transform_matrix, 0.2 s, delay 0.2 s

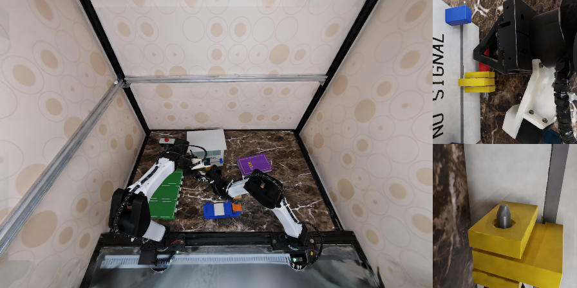R 395 65 37, 93 10 -35, 35 4 94, 15. L 320 152 151, 30 -45 -84, -95 -6 -30, 45. Camera -130 60 887, 64 -1 -76, -1 -100 0
right matrix: -0.103 0.346 0.933 0.395 0.995 0.036 0.097 0.065 0.000 0.938 -0.348 0.037; gripper: 0.015
left matrix: -0.084 -0.951 0.297 0.320 -0.889 -0.063 -0.453 0.152 0.450 -0.302 -0.840 0.151; gripper: 0.045

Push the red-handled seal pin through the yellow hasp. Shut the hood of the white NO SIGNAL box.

right matrix: -0.116 0.345 0.931 0.394 0.993 0.028 0.113 0.065 0.013 0.938 -0.346 0.038; gripper: 0.034
left matrix: -0.073 -0.965 0.253 0.302 -0.892 -0.050 -0.449 0.162 0.446 -0.258 -0.857 0.162; gripper: 0.046
